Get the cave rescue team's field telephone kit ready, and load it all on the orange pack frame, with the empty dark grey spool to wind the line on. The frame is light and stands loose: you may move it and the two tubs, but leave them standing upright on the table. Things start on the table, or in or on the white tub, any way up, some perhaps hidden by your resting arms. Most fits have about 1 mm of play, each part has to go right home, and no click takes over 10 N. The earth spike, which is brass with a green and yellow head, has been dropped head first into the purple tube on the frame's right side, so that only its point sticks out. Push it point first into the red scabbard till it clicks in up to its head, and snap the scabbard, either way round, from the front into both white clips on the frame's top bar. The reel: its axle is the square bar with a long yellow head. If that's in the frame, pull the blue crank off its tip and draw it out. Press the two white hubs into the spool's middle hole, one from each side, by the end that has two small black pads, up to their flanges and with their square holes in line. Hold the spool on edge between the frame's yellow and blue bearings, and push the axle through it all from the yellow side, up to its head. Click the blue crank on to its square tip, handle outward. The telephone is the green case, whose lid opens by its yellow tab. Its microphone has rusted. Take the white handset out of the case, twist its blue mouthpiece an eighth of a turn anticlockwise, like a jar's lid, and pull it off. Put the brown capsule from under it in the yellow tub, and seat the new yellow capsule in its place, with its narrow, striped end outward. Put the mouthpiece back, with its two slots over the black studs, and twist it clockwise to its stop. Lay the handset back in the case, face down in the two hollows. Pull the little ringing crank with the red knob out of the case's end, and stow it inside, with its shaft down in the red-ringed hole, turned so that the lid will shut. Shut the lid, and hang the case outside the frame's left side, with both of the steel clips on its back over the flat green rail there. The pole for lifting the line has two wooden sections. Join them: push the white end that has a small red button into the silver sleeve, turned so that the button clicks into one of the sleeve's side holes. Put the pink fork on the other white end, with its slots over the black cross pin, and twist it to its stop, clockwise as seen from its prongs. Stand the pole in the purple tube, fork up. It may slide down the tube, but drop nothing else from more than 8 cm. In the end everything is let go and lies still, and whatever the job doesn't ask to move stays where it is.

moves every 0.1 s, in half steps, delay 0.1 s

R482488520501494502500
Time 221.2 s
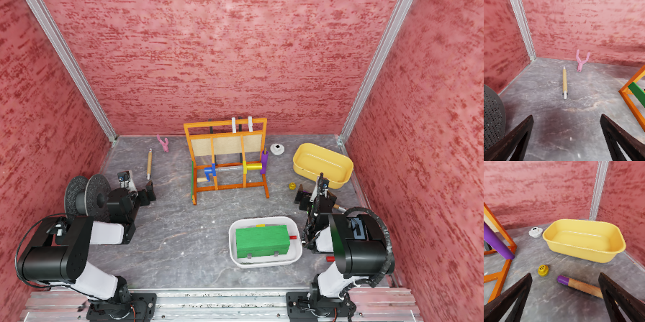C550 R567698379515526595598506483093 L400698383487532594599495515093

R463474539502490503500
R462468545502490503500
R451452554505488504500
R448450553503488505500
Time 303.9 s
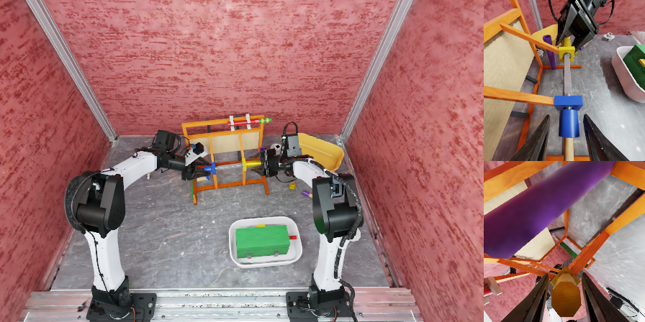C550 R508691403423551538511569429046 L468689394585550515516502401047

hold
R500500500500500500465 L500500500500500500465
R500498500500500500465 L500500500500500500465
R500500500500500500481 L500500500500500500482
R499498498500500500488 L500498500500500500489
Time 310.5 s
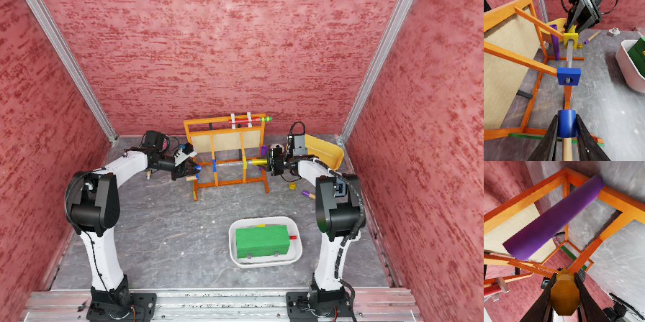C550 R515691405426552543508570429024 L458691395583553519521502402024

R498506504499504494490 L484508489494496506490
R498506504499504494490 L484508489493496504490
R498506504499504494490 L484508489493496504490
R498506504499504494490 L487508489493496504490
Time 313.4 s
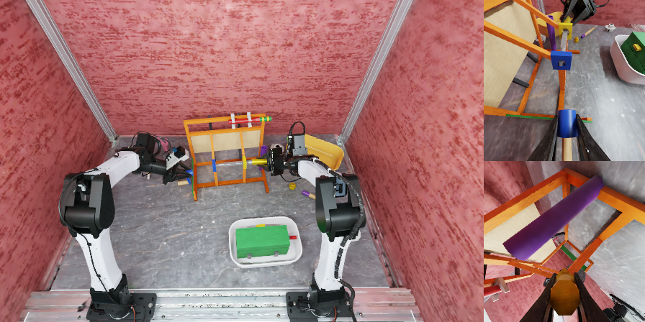C550 R514691406427552543508570429024 L450693390582555515520498402024

R456496478498486504490 L513468506514508489490
R452494475499484506490 L516464511516508488490
R448494473497484507490 L516464511516508488490
R451494474497484507490 L516464511516508488490
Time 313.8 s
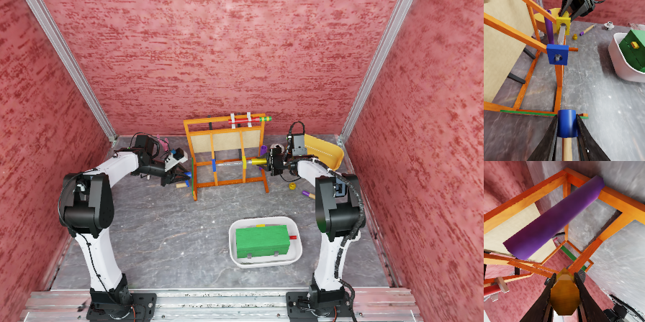C550 R514691406427552544508570429024 L449694389581556514520496402024

R454494472495484508490 L516462514516508488490
R454494472495482508490 L516462514516508488490
R454494472495482508490 L516462514516508488490
R454494472495482508490 L517462516518506487490
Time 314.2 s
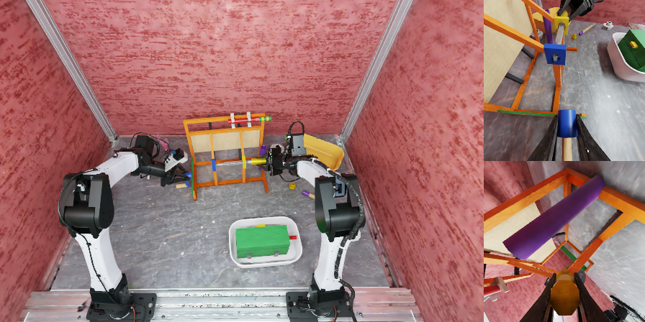C550 R514691406427553544508570430024 L449694388581557513519495402024

R454494472495482508490 L516462518518506487490
R454494472495482508490 L516462518518506487490
R457494472495484508490 L516460518518506487490
R462494472495484508490 L516460518518506487490
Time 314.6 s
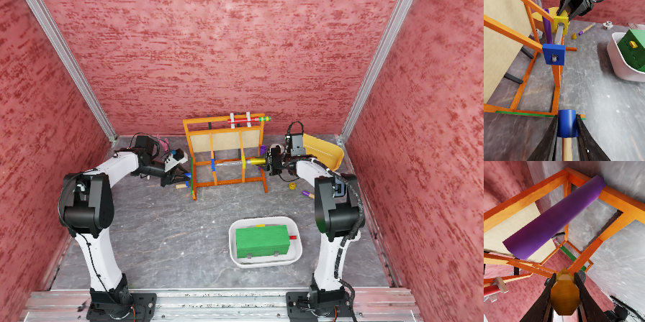C550 R513691406427553544509570429024 L449694388581557513519495402024

R468496475496484509490 L516460518518506487490
R474496476498484508490 L516460518518506487490
R478496476498484508490 L516460518518506487490
R479496478498484508490 L517462516516506488490
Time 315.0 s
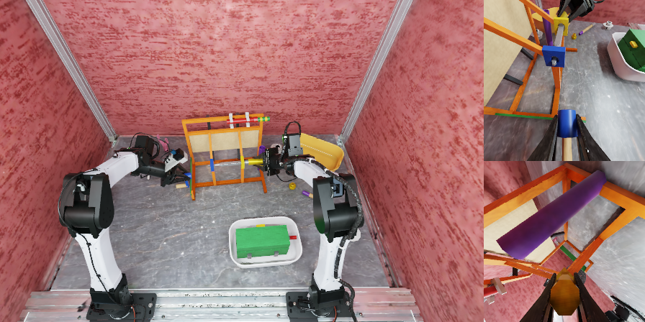C550 R511691406428553544509570429024 L449694389581556514519496402024

R478494476498484508490 L516464514513506487490
R478494476498484508490 L513466511512506488490
R478494476498484508490 L513470506510506489490
R478494476498484508490 L512472504508506490490
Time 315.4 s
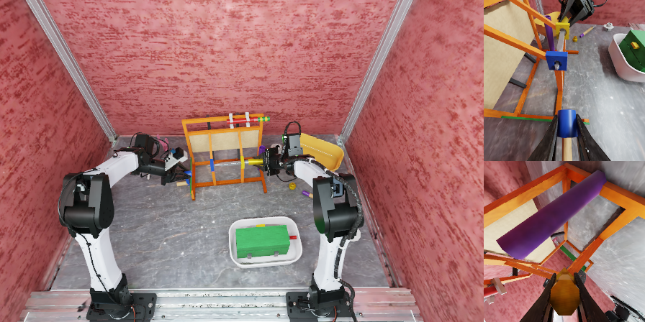C550 R511691406428553544509570429024 L449692390582555515519499402024

R478494476498484508490 L512474504508504490490
R481496477498484508490 L512474504506504491490
R482496478498484508490 L512476504506504491490
R482496478498486508490 L511476503505504492490
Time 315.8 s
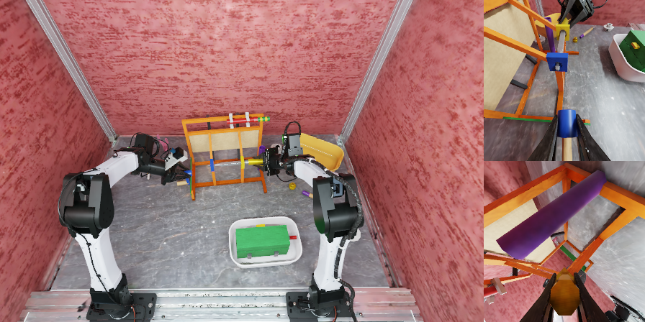C550 R511691406428553544509570429024 L449692390583554515518500402024

R482496478498486508490 L511476503505504492490
R482496478498486508490 L511476503506504491490
R482496478498486508490 L511476503505504492490
R482496478498486508490 L511476503505504492490
R483496480498486508490 L511476503505504492490
R487496482497488507490 L511476503505504492490
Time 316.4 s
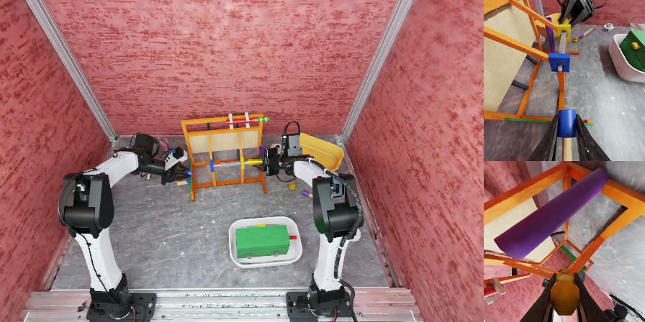C550 R510691405427553542510570429024 L449692390583554516518500402024

R492496486497492507490 L511476503505504492490
R494496490497494507490 L511476503505504492490
R494496490499494506490 L511476503505504492490
R494496490499494506490 L511476503505504492490
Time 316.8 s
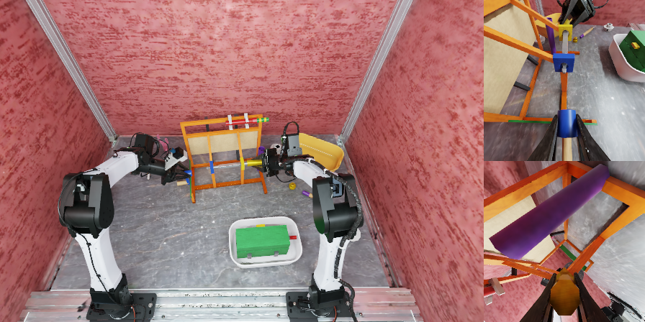C550 R509691404426553541511570429024 L449692390583554516518500402024

R494496490499494506490 L508478502505504492490
R495496491497494507490 L507482500505504492490
R495496491497496507490 L504492500
R496496493497496507490
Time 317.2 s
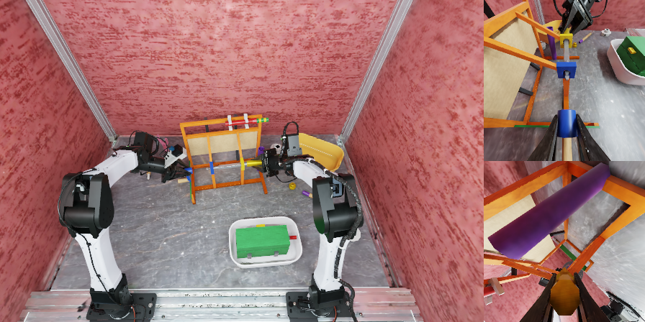C550 R509691403425553540512570430024 L450689391585551515517501402024

R498496497499498506490
R499496498 L497504499
R499496498 L497504499
R499496498 L497504499
R499496498 L499506498
R500498500499500503523 L498498482490490518490
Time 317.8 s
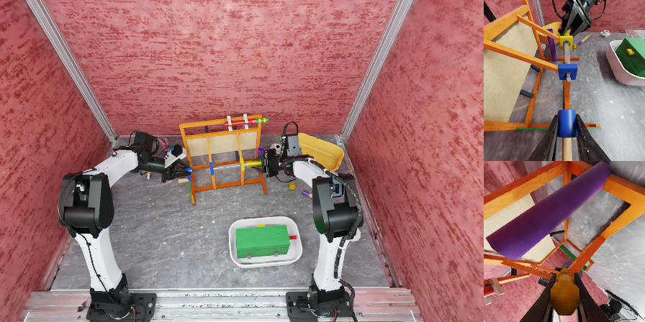C550 R509691403425553539512570430024 L450689391585550515517501401024

R503502501500500500523 L497490464476480533490
R505500504499502498516 L487498433460466553490
R515498517503508498500 L474512408447454567490
R530484519503512498500 L449550390438444578490
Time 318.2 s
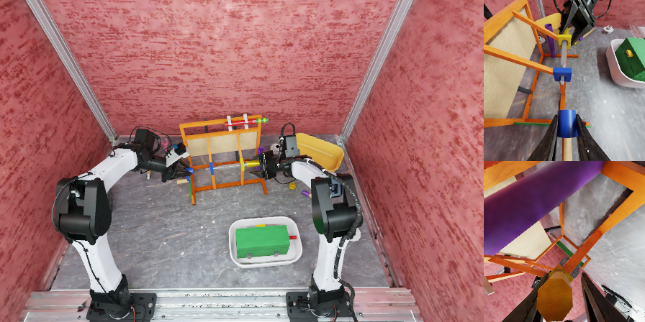C550 R506692400422553534516569429045 L452684386578561517523497403024

R540470515503512498500 L428588378429438583490
R555454509503512498500 L407618372427438587490
R564436501503512498500 L396626369429442588490
R586430506511518487500 L386614368438446590490
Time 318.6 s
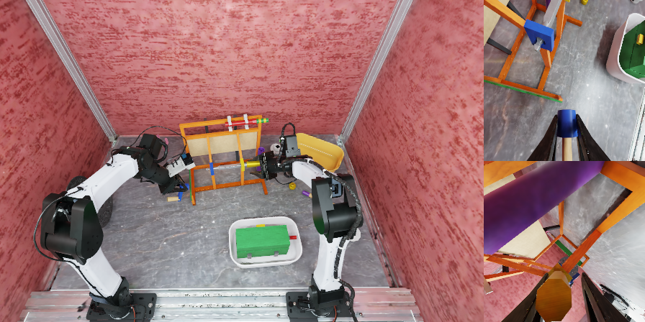C550 R507692399422553533517569429045 L447690370550586510547483413024

R599428517520522476500 L381596367446452592490
R608438530529526463500 L380574374458458589490
R614448540536528452500 L384556383466464586490
R620452546538528446500 L399554407474472572490
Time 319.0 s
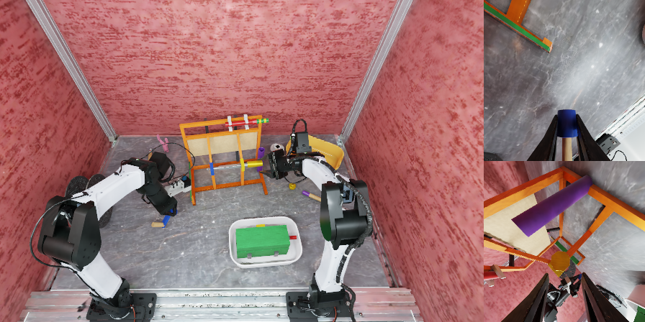C550 R517687397428558537521570432045 L436703352516598494569484429024

R625452548539528441500 L415556430480480559490
R629452550539526441500 L434564454487486543490
R628448553539526441500 L448570469492492533490
R628452560538524444483 L461554482494496525490
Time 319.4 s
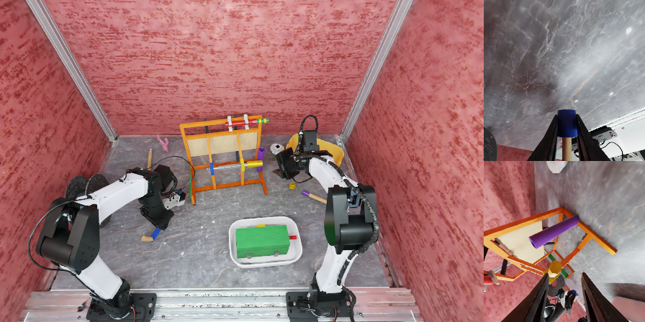C550 R529688399444569546536570438045 L428710343498599487577493437024

R627456565538522446483 L467540485493498523490
R626458568537518449491 L470526486494498520490
R626462568534518449500 L470522481492498521490
R628470567532518450500 L468520478489498521490
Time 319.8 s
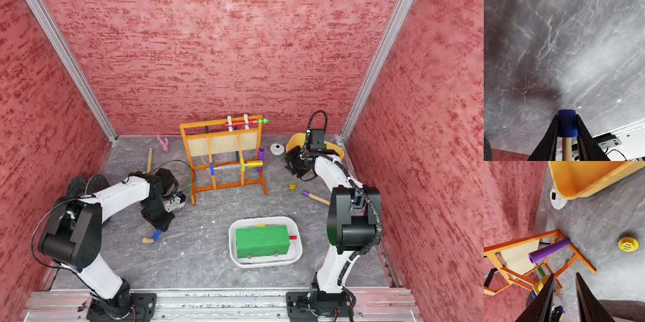C550 R542689402460574554551567445029 L428713344497599488578495437024

R628478567528518450500 L468520475489500521490
R631482568525518449500 L468520475489500521490
R632478567527516448500 L468520475489500521490
R635472563527516448500 L468520475489500521490
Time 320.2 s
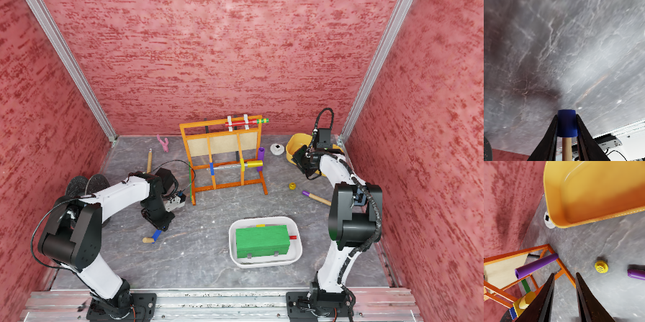C550 R553693406474578557564558450029 L428713344497599489578495438024

R637468559527516448500 L468520475489500521490
R639468558524518448500 L471518476490500518490
R639468555524518448500 L477510481492500514490
R640466553521518447500 L484504489495500510490
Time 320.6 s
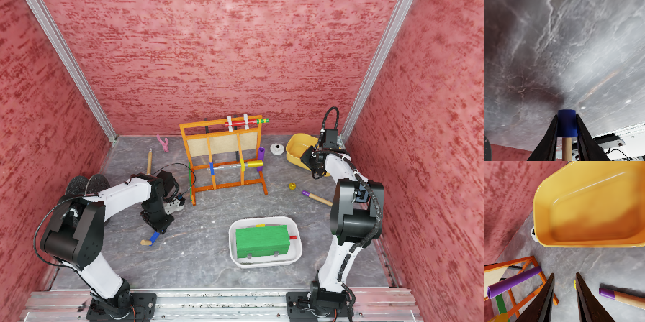C550 R566696409489580559576545453029 L425716342492599486578497437024

R641466547519518446500 L489500493497500507490
R644462543519518446500 L490500492496500505490
R646462539516518446500 L492500491496500505490
R646462535514518447500 L492500491496500505490
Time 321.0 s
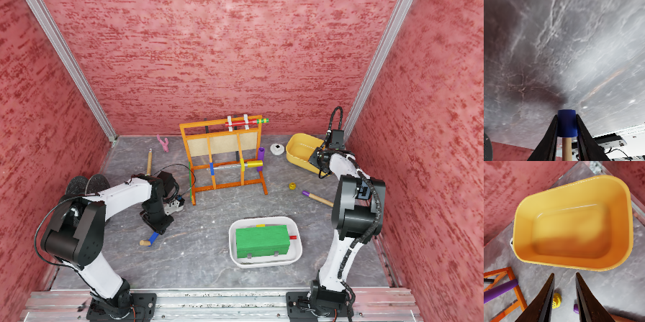C550 R579700411503581559585529455029 L425716342490599486578498437024

R646460532513518445500 L492500491496500505490
R642460525513518448500 L492500491496500505490
R642458521511518449500 L492500491496500505490
R617452522514520458500 L493500493
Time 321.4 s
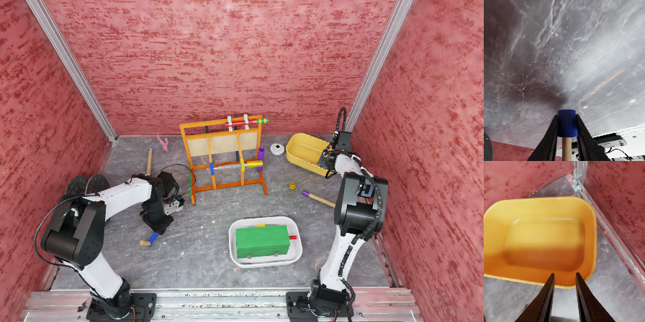C550 R592703411517581557590511457029 L425716342490598485578499437024

R593446525517520471500 L496500493
R572442526520520479500 L497500495
R564442529522522482500
R563444527521524485500
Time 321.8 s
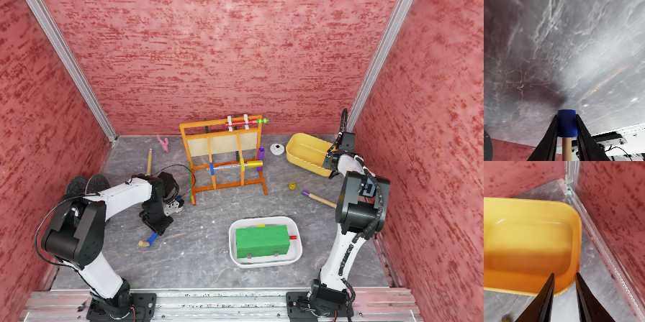C550 R597703411524580556591501459029 L424716341489598484578499437024

R562446525522524486500
R561446526520524487500
R560448524520522487500
R560448524520522487500
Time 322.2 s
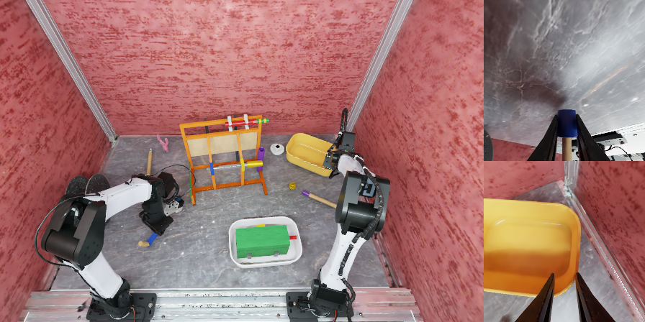C550 R597703411524579556591501459029 L424716341488598484578499437024

R559450523520524487500
R559450523520524487500
R559450523522524489500
R559450523522524489500
R559450523522524489500
R559450523522524489500
R559450523522524489500
R559450523522524489500
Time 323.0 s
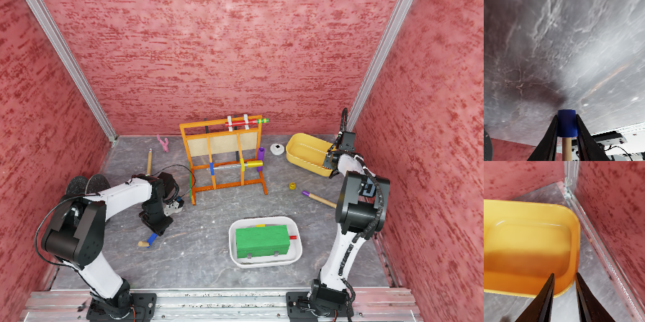C550 R598702412525579556591500459029 L424716341488598484578499437024

R552454520520522490500
R540464515514516492500
R523480507509510495500
R512488504503506498500
